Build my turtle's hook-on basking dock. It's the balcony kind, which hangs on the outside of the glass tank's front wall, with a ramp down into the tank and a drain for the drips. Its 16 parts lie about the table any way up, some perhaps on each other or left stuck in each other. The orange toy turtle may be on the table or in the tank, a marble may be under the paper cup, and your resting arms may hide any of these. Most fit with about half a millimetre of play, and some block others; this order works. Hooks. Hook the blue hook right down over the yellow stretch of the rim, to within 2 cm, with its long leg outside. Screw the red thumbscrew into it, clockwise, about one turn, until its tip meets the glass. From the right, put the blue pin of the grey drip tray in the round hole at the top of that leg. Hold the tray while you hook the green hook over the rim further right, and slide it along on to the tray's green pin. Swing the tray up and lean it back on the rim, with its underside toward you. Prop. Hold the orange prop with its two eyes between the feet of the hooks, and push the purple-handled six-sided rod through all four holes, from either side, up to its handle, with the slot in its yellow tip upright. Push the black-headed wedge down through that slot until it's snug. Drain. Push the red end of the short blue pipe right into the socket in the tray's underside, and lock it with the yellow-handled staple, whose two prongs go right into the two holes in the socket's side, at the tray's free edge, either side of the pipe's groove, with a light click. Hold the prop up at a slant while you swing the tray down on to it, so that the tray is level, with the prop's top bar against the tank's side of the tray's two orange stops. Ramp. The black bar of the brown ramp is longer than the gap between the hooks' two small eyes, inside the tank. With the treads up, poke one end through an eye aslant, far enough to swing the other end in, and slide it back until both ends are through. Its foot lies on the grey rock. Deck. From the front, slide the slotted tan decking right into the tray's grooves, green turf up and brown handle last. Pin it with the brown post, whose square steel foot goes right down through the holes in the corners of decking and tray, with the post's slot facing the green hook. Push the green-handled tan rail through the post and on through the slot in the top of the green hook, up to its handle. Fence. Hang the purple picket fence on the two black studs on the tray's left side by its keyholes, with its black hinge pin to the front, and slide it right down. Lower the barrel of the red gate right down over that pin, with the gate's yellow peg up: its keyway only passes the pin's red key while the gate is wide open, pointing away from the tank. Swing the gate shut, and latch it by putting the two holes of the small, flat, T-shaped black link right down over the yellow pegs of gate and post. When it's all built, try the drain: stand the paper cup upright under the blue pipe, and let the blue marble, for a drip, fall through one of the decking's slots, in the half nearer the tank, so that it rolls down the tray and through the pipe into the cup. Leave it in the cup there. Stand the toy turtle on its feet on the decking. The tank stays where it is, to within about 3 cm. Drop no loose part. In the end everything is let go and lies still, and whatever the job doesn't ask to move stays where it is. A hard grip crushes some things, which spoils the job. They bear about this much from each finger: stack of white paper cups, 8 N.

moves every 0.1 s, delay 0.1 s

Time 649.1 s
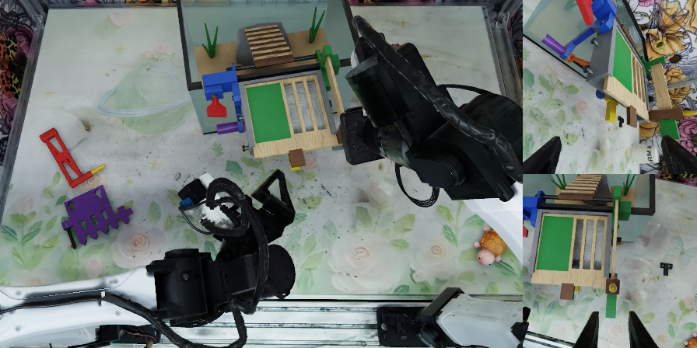C571 R531637312488583554597499522028 L493662295523541588562424519093

L448511492488496527500
L447510492488495527500
L446510491488495527500
L446510492488494526500
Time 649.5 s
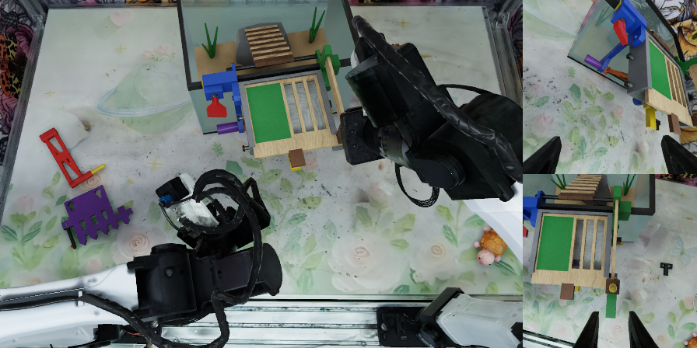C571 R531637312488583554597499522028 L480665293509554584579445527093

L447509493488494525500
L448509495486493524500
L450509497485493523500
L453510499482493521500
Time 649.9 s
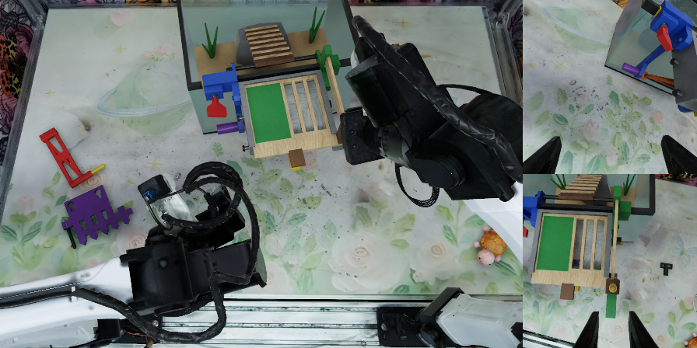C571 R531637312488583554597499522028 L466669292491563577587468537093

L455513500480494520500
L457515501478495518500
L458516501476496516500
L459517501474498513500
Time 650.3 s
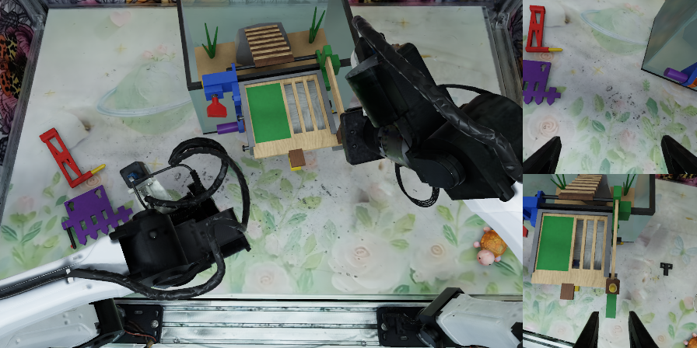C571 R531637312488583554597499522028 L453674295474574562586489549093

L459519500472499511500
L459520500472501508500
L459522499471502505500
L472517497478504503500
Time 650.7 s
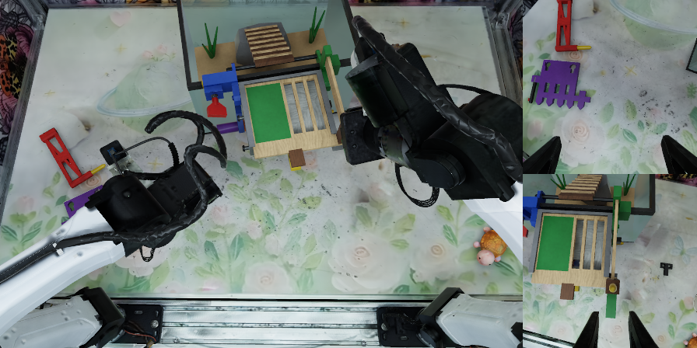C571 R531637312488583554597499522028 L439679298465584541583508555093

L474518497479505500500
L472520499478505497500
L473518500481502497500
L472519500482504494500
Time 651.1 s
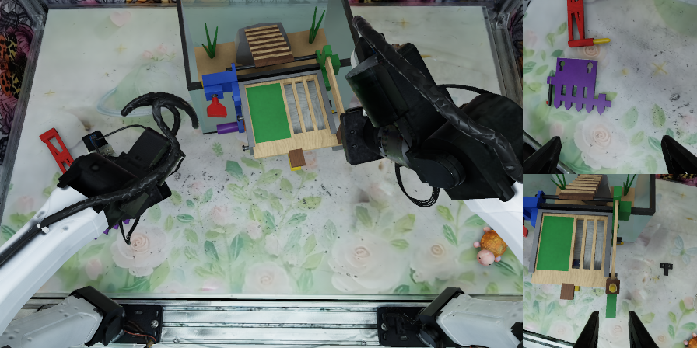C571 R531637312488583554597499522028 L429684300465591523582517554093

L473519501483506491500
L472518501485504491500
L472519502486505489500
L474520503488507487500
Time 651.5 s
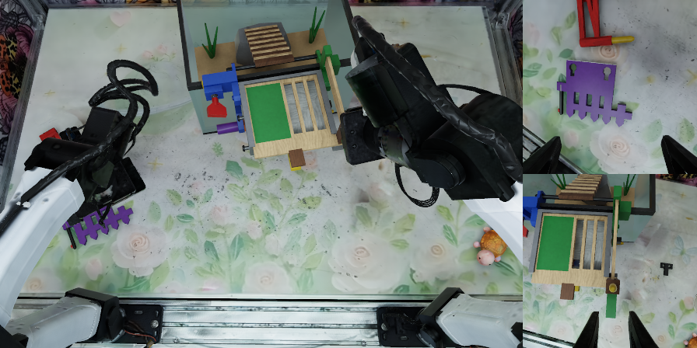C571 R531637312488583554597499522028 L419689301473596510584518551093

L473519504489505486500
L484513503493506489500
L489510504496506490500
L489506506499505490500
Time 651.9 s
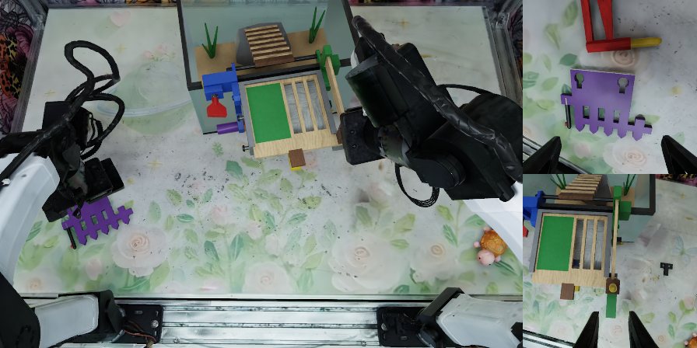C571 R531637312488583554597499522028 L411695302484599502587513547093

L486506505499503491500
L488505505499502492500
L492503506500502493500
L493501507500501494500
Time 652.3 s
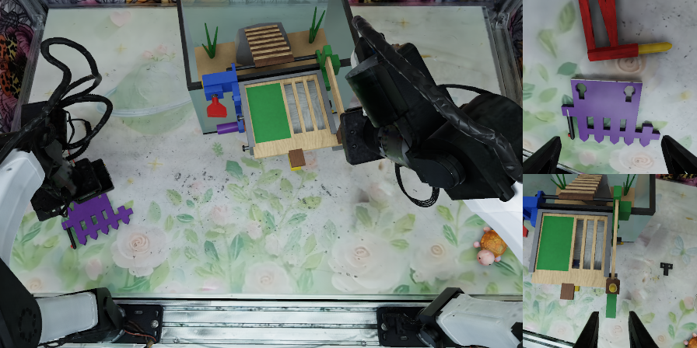C571 R531637312488583554597499522028 L407697302492600500589507546093

L492501506500501495500
L492500506500500495500
L492501505500500495500
L493500505501500496500
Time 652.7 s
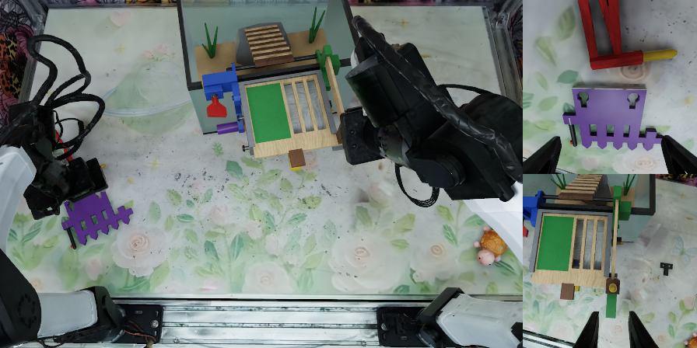C571 R531637312488583554597499522028 L404699303496600499589504545093

L496499504501500497500
L498497504
L499497503
L499497502
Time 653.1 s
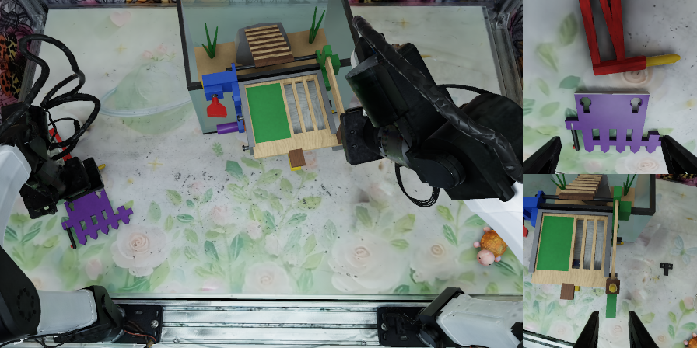C571 R531637312488583554597499522028 L403699304498600500590502544093

L499497502
L498497502
L499498501
hold
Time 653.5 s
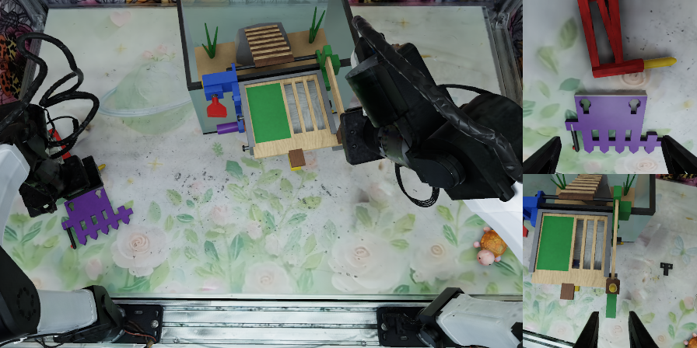C571 R531637312488583554597499522028 L403698305498600501589501545093

L501500498
L501500498
hold
hold
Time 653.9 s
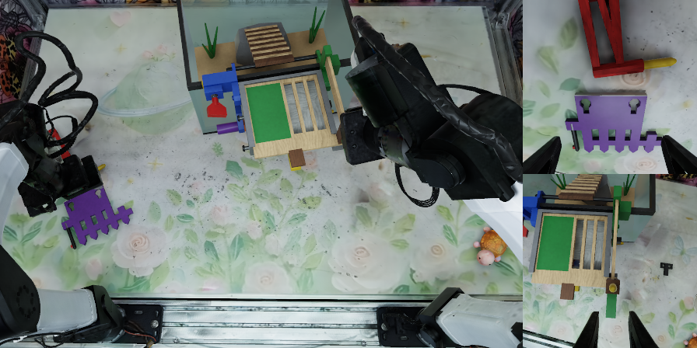C571 R531637312488583554597499522028 L403698304499600500589501545093

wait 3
L500508499
L500514499500500499500
L501519498
L502521497
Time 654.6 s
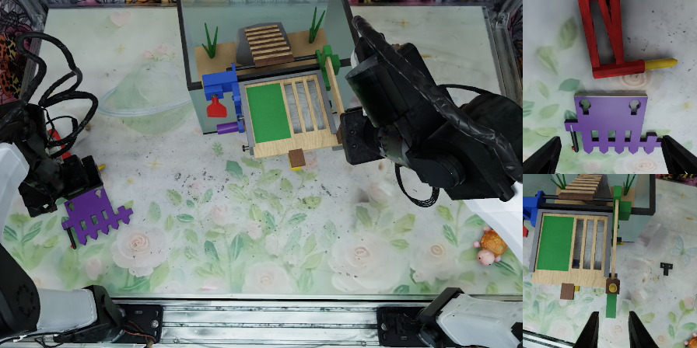C571 R531637312488583554597499522028 L403700304499600500589501545093

L501517498
L501514500501501500500
L500513500
L501514499
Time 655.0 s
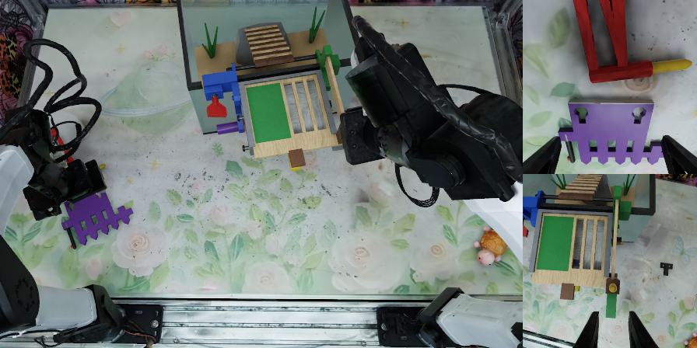C571 R531637312488583554597499522028 L403704304499600500589501545093

L501515498
L501514498
L501511498
L501508498
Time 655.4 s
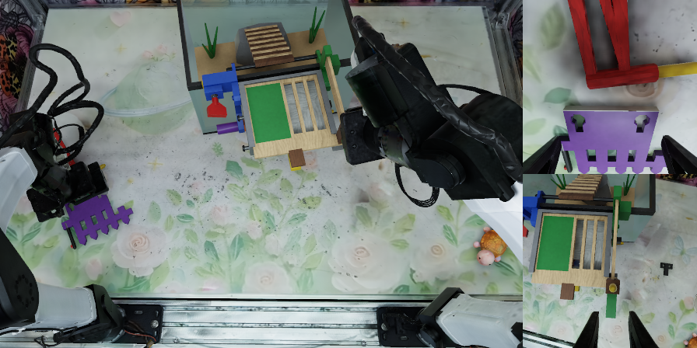C571 R531637312488583554597499522028 L403707304500600500589500545093

L501506498
L501506497
L501506496
L501505496
